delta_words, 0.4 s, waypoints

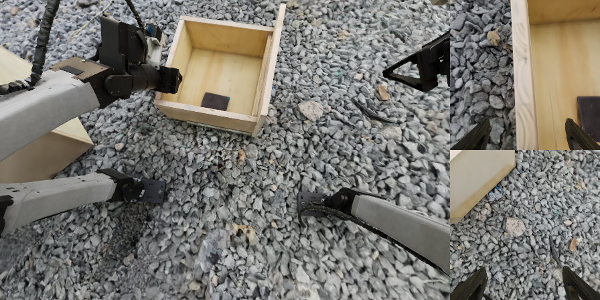R 318 277 216, -18 88 45, 85 -8 51, 80. L -197 449 323, 16 79 59, 96 1 -27, 79. Camera 557, -5 98 20, 100 5 0

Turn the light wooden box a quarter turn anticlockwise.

R right 0 open 1 L left 20 up 86 near 12 tipnear 1 ccw 1 open 1
